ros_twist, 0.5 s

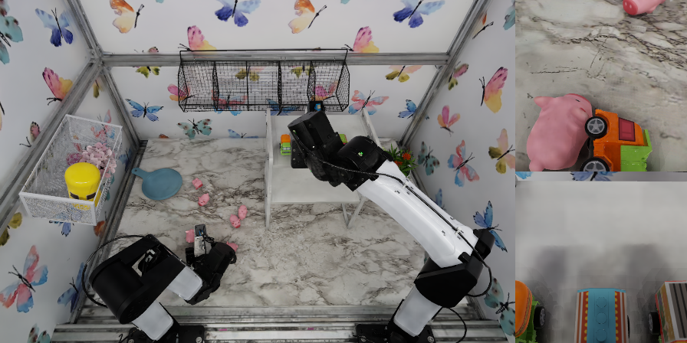R 370 -65 365, 82 1 -57, 2 -100 0, 25. L 268 243 20, 81 29 -50, 27 -96 -12, 50. Camera -126 68 872, 63 -1 -77, -1 -100 1

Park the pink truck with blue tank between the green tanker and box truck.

right_twist: {linear: {x: 0.000, y: 0.001, z: 0.000}, angular: {x: 0.00, y: 0.00, z: 0.00}}
right_gripper: {position: 0.021}
left_twist: {linear: {x: 0.000, y: 0.000, z: 0.000}, angular: {x: 0.00, y: 0.01, z: 0.00}}
left_gripper: {position: 0.050}
